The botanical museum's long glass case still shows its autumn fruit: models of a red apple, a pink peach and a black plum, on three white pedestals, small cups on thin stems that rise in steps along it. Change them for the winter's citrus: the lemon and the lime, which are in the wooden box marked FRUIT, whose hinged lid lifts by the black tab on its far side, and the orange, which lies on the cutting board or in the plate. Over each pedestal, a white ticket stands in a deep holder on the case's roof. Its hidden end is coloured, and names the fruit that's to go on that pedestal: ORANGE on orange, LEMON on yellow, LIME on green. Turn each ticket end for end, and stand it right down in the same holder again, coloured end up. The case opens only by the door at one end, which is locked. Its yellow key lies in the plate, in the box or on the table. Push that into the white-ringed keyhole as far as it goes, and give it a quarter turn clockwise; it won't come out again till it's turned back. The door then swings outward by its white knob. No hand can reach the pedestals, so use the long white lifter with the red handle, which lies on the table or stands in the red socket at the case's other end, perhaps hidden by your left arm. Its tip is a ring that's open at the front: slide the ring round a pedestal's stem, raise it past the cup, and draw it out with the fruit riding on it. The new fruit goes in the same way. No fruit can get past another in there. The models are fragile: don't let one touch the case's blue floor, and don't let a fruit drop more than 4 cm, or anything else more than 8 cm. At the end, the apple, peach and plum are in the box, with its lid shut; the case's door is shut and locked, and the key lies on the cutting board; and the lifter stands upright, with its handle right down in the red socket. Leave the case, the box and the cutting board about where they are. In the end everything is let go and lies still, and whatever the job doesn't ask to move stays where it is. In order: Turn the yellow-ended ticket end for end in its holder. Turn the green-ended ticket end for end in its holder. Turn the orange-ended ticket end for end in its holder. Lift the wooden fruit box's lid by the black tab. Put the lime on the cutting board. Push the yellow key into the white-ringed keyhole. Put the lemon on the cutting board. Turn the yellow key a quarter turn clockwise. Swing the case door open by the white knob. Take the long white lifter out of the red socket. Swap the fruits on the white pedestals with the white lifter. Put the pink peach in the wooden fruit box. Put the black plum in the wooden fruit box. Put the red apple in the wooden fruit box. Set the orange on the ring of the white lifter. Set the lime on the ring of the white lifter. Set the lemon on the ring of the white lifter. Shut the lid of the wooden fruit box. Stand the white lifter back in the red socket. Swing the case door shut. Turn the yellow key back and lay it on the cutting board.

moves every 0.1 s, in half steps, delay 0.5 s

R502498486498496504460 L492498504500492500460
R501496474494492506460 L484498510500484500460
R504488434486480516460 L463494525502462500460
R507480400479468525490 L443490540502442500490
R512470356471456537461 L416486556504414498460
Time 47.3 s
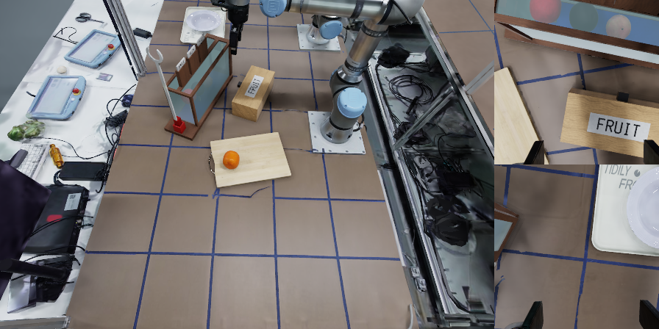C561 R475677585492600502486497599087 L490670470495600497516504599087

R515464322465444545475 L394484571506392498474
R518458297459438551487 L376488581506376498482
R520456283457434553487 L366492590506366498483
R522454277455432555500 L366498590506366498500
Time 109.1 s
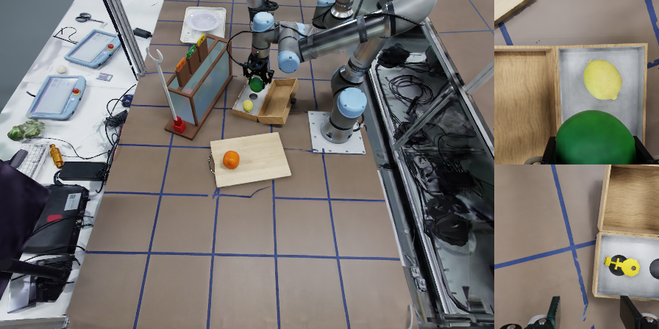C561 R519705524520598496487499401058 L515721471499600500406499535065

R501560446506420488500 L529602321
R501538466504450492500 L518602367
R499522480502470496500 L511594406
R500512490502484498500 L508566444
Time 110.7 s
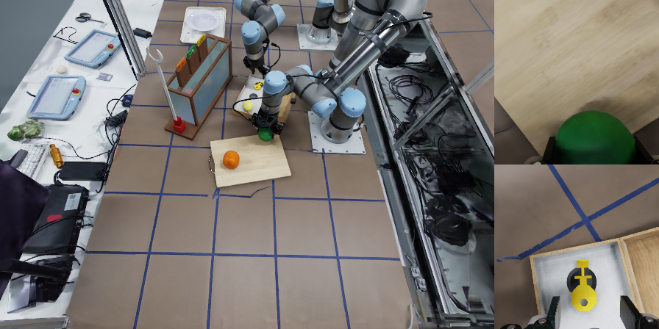C561 R519729501518594529587499450058 L525738415499600500407499537065

R500564504500496502500 L498534500
R498596506 L498544500
R498604508500494500500 L498544500
R498604506500494500500 L498538500
R500582504 L498526500
R500562504 L498516500
R500540502500498500460 L500508500500500498521
R500526502500500500460 L500502502500500498521
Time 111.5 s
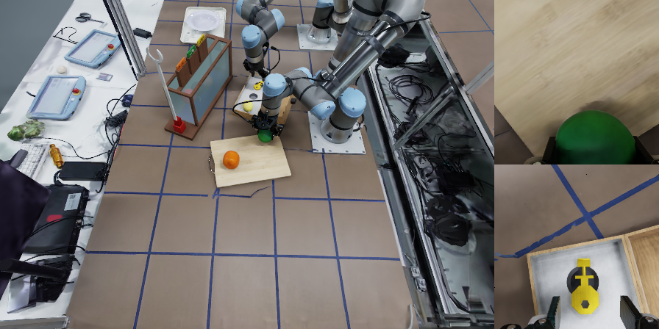C561 R519733501517594529587499451058 L525741415499600500407500537065

R500514502500500500460 L500500502500500498521
R500508502 L500496500500500500521
R500506502500500500460 L500478500500500500515
R500504502500500500465 L500460498
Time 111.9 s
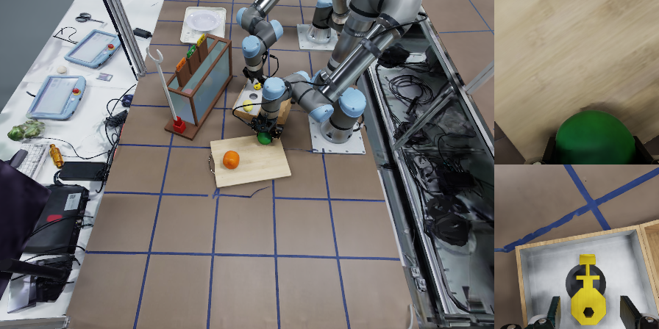C561 R519745502517594530588499453058 L525745415499600500407500537065

R500486502500500500465 L498422498
R500468502500500500465 L498390498
R500414500500496498490 L500390498
R500364494500490498490 L500400500
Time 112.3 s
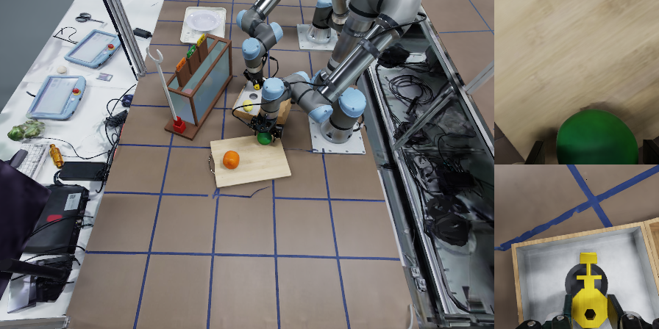C561 R519747502516594530588499453035 L525746416500600500407500537086

R498334508498508502490 L496428514500500500493
R499324522498526506490 L491454528500500500493
R500354556496568512490 L474472569500498500493
R496386584494602518490 L459484603
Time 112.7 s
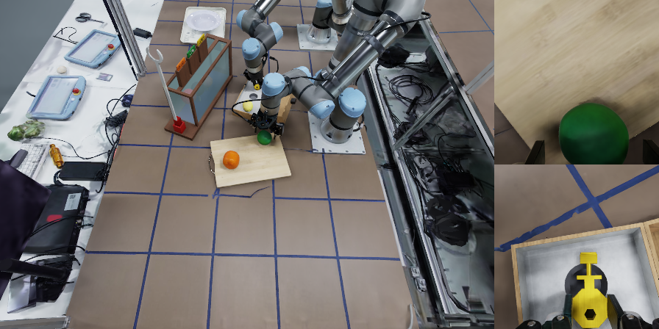C561 R519747502517594530588499453035 L525738415500600500407500537086

R497406610493634524490 L442488642
R500416628493654528490 L433492668500496500500
R498414638491668532490 L425492686
R498412644491676534490 L421492694
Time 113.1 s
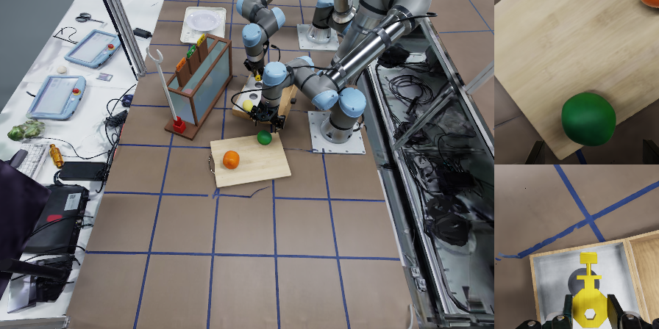C561 R519732502517594530588499453035 L525729416500600500407500537086

R476432645489682526490 L427494684500496502500
R454452643487686520490 L433494672
R426480640484686512490 L448496635
R404500639480684507490 L459496605
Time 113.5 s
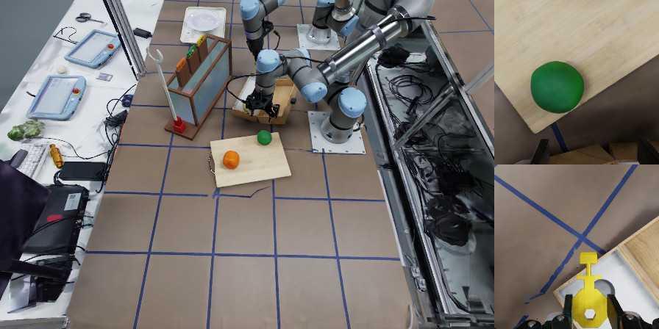C561 R518717514520597517552504415035 L518727432501600500407500536079

R388512637478684503490 L474498569
R380518635476684501490 L483498540
R370516592472682497490 L491498520
R365514546470680493490 L494498510
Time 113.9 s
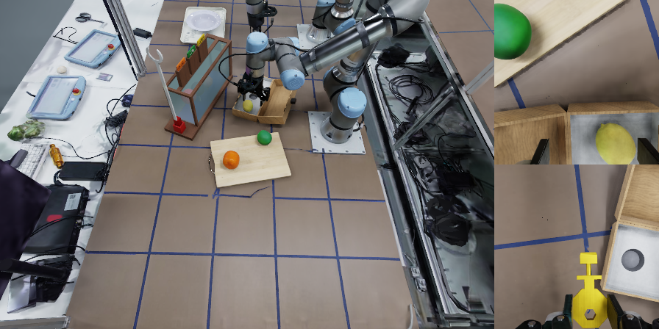C561 R515708531514599500479503402035 L509726454500600500406500535079

R374508501470658491490 L498498504
R385506469470638489490
R409506464476604491490
R429502466480576493490
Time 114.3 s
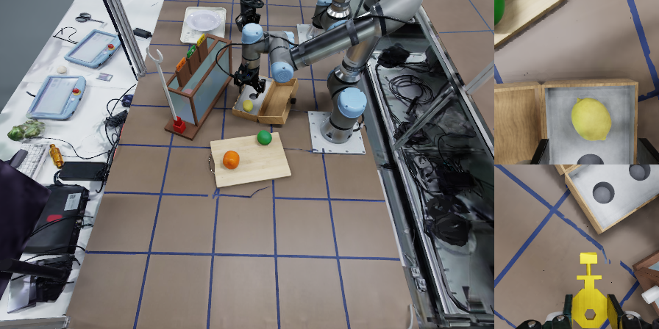C561 R502709547505598483417495445035 L505726464500600500406500534079

R453500477486548496490
R474500485492528498490
R486500490496514498490
R494498494498506500490
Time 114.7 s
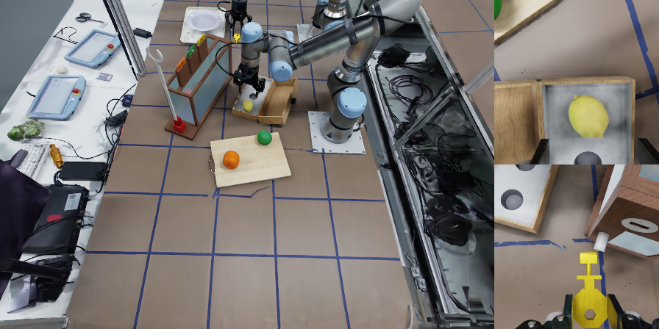C561 R487711550492596472401495511035 L505726465500600500406500534079

R496498498
hold
hold
hold
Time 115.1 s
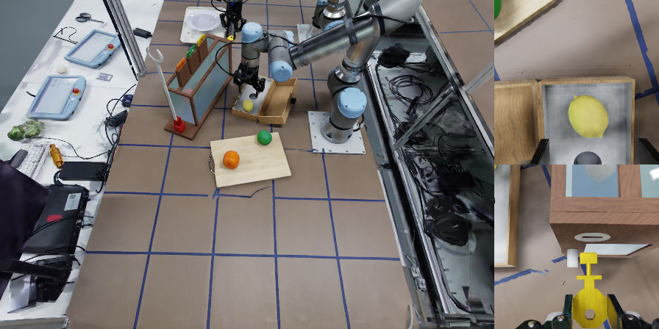C561 R480711547487594469406499535035 L505726465500600500406500534079

hold
R498500494
R496500488500502498490
R496500488
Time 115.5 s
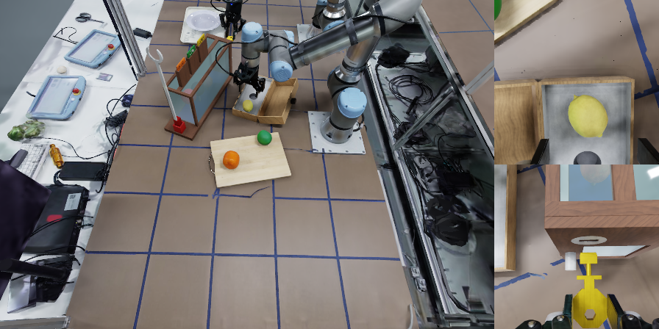C561 R479711547487594468407499537035 L505726465500600500406500534079

R498500490
R500500490
R500500492
R498500488
R496502486
R496502486
R496502488
R498500492
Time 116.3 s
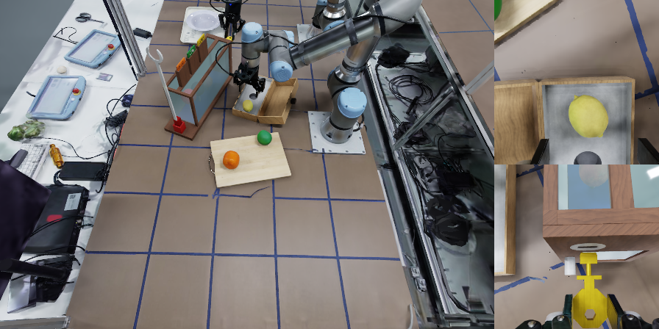C561 R479711545487594468407500538035 L505726465500600500406500534079

R498500494
hold
hold
hold
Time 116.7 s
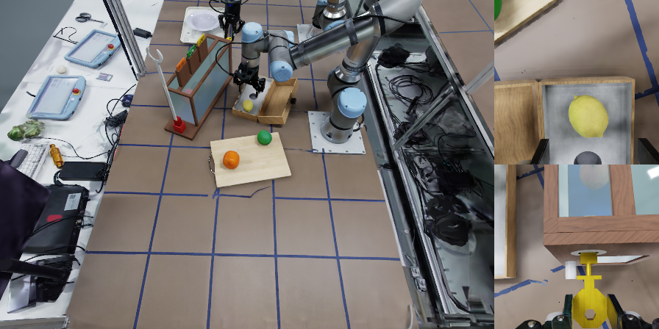C561 R478711543487594468408500538035 L505726465500600500406500534079

hold
hold
R498500494 L500514500
R496502488 L500528500
